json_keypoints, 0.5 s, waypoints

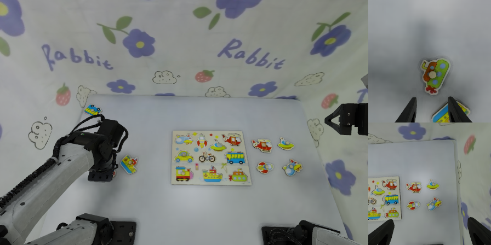R 277 -356 303, 47 -1 -88, -2 -100 0, 94. L 189 336 63, -2 33 -94, 100 5 0, 40. Camera 56 50 678, 48 1 -88, 3 -100 0
{"right": {"points": [220.6, -355.0, 408.8, 278.5, -298.9, 303.3, 276.0, -412.6, 302.8]}, "left": {"points": [191.7, 295.9, 176.6, 219.4, 337.2, 63.3, 159.1, 334.4, 63.6]}}

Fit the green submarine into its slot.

{"right": {"points": [220.6, -355.0, 408.9, 278.7, -299.0, 303.5, 276.2, -412.6, 303.0]}, "left": {"points": [191.7, 305.0, 158.5, 216.1, 353.9, 47.4, 155.9, 348.3, 48.2]}}
